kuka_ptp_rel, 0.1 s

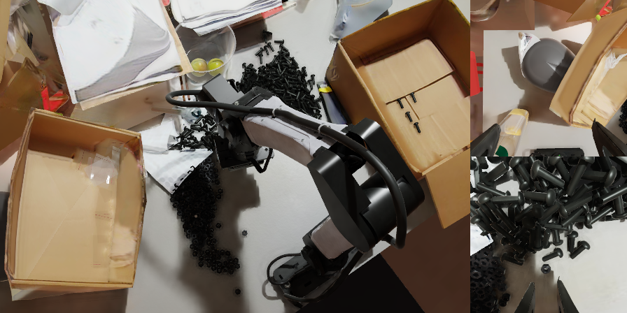R joints 6 88 47 -46 1 25, 247 -204 32, 6 0 -100, -32 -95 -2, 19. L joints 13 77 97 -86 7 12, 269 274 304, 43 -2 -90, -1 -100 2, 92. Camera -14 -18 932, 29 -19 -94, -55 -84 0

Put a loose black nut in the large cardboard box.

R: PTP_REL {A1 0.14, A2 0.46, A3 -0.42, A4 0.91, A5 -0.05, A6 -0.01}
R: GRIP(19.6)
L: GRIP(91.8)
